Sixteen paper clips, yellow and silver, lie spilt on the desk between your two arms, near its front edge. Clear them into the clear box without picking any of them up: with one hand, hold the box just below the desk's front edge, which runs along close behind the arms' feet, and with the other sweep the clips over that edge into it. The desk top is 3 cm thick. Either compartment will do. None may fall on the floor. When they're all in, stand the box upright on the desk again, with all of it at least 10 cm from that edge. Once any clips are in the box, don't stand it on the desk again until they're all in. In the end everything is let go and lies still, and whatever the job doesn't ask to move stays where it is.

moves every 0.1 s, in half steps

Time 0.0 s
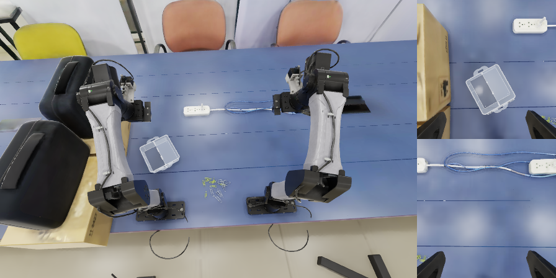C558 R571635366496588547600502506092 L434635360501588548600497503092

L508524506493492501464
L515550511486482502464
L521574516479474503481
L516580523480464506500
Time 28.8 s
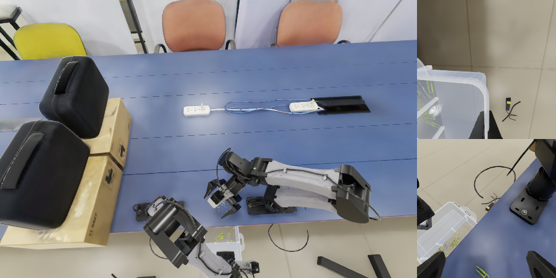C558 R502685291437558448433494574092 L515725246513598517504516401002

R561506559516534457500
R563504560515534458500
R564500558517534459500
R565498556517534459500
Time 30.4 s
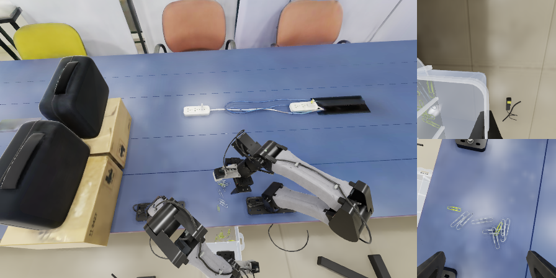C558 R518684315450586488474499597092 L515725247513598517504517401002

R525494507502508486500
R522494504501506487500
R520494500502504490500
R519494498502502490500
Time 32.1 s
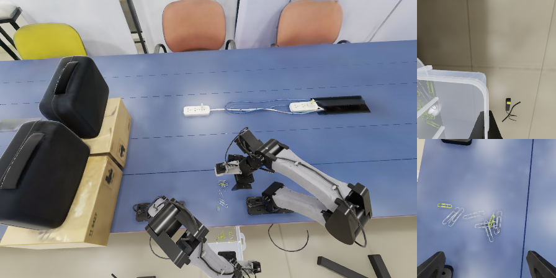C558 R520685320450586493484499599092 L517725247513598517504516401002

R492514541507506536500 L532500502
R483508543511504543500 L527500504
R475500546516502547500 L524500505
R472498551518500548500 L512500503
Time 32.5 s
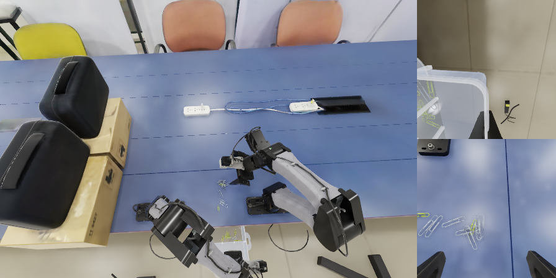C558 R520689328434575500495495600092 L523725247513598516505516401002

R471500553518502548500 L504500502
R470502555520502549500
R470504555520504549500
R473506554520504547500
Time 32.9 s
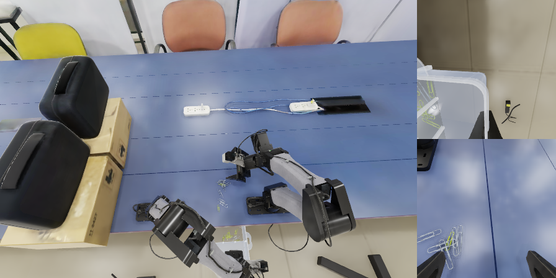C558 R517694335420560507503492600092 L523725247513598517504516401002

R475504550520504542500
R477500545521502536500
R482488534519500526500
R486490525516500518500
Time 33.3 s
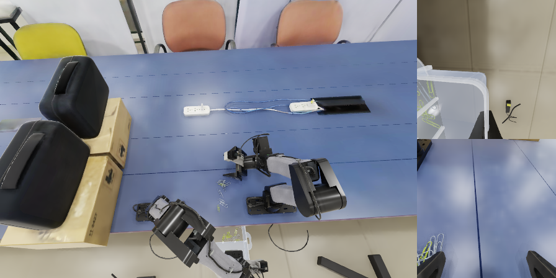C558 R515698340413548512507487599092 L523725247512598517504517401002

R491494516512498512500
R494506504506498507500
R496510500
R496512500
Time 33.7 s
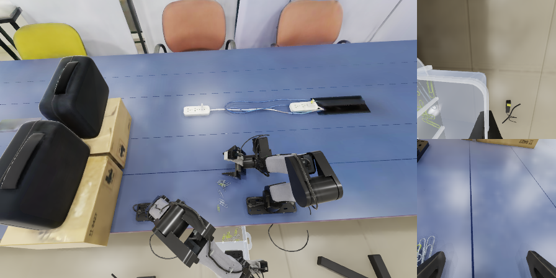C558 R514699342412545514507484598092 L523725247512598517504517401002

R498514499
R496514498
R497508497
hold
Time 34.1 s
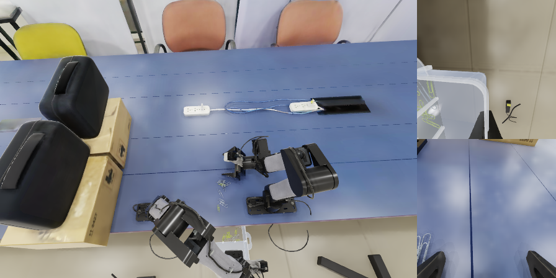C558 R514702342411544514507484598092 L523725247512598517504517401002

R497498497
R498498495
R499500493
R499500493
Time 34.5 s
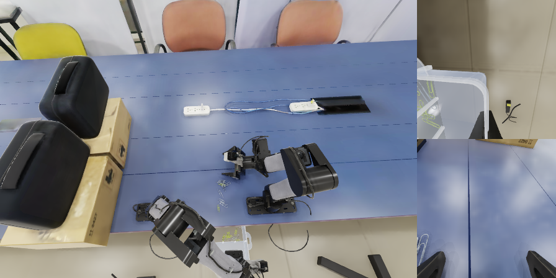C558 R514701343411544515507482598092 L523725247512598517504517401002

R499500493
R499500493
R500500491
R499500493
R499500493
R499500493
R499500493
R499500493
R502520492
R502538490496500498500
R497536477497496497500
R489516471503492497500
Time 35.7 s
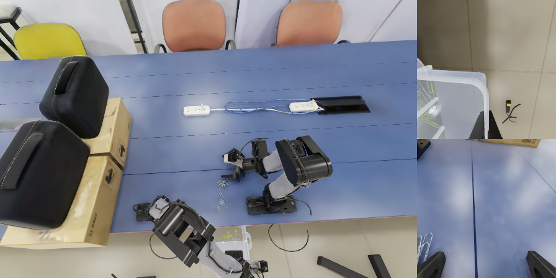C558 R514704341410541512506486599092 L523725247512598517504517401002

R483516450503484493500
R474516431502474490500
R473516419502466490500
R474516413502460490500
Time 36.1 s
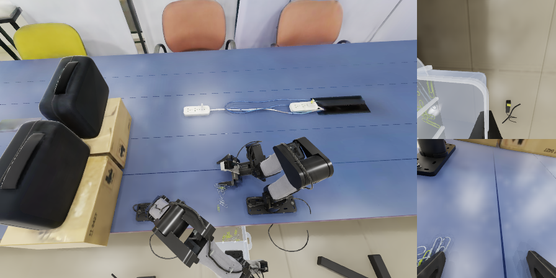C558 R508704331409540498490484598092 L523725247512598517504517401002

R486518439502472490500
R489518433502470490500
R489518424502466490500
R492518435501472489500
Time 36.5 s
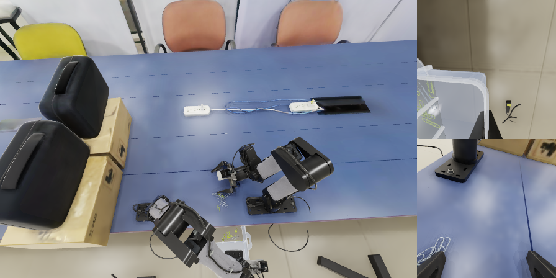C558 R504703321410540481473482595092 L523725247512598517504517401002

R496518432501470487500
R495518425503468488500
R496518437503472488500
R499518436503472488500
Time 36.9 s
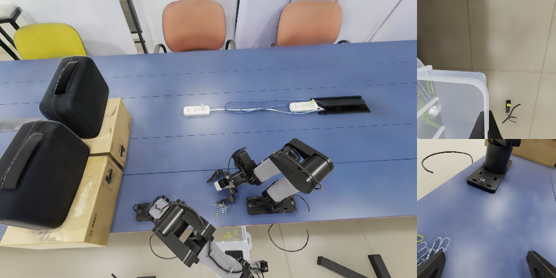C558 R501703310415540466457483588092 L523725247512598517504517401002

R499518429505470489500
R500518438505474489500
R502518437505474489500
R504518434507472490500
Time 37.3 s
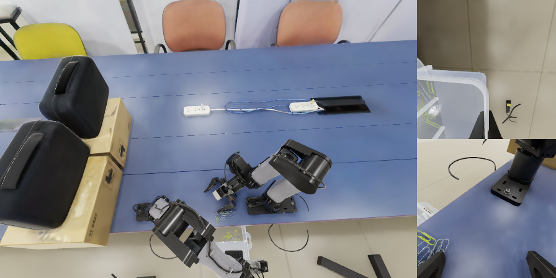C558 R500704301421540454444483581092 L523725247512598517504517401002

R505520445505478489500
R506520443507476490500
R504518438509474491500
R505518447509480491500
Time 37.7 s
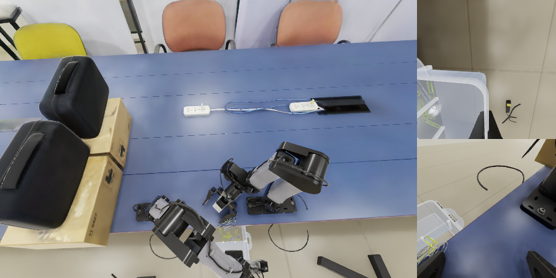C558 R500703287433540438428483567092 L523725247512598517504517401002

R506520448508480493500
R506520443508480493500
R506520452508484493500
R508518453508484493500
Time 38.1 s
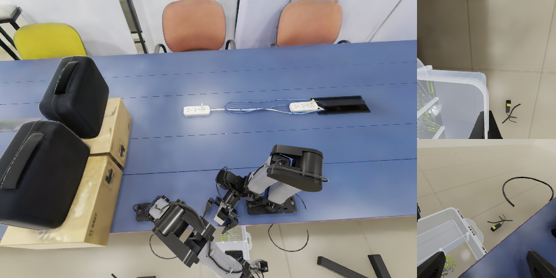C558 R501704277442540429419483556092 L523725247512598517504517401002

R509518451508484493500
R512516440508480493500
R511514441507480494500
R504490467506492496500
